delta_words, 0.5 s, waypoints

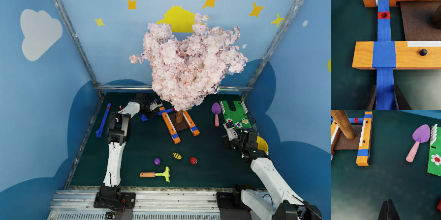R 334 747 418, -25 64 72, 94 0 33, 0. L -54 849 669, 66 70 27, 38 -1 -92, 22. Camera 870, 1 77 64, 100 -1 0

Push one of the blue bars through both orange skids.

R right 0 tipaway 0 L right 5 down 1 away 5 tipaway 1 ccw 1 open 17
